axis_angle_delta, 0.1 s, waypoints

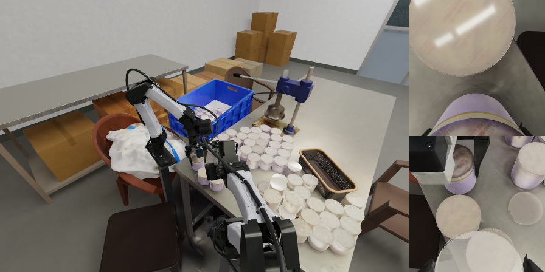R 112 -58 137, 23 66 -72, 94 -33 -1, 66. L 122 92 45, -14 -45 -88, -94 33 -1, 64. Camera -232 -451 732, 46 63 -62, 81 -59 0

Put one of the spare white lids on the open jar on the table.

right position: 0.0 0.0 0.0; rotation: 0.68 -0.56 -0.46 0.3; gripper: 6.0
left position: -0.4 0.5 -0.9; rotation: 0.72 0.69 0.00 2.2; gripper: 5.8
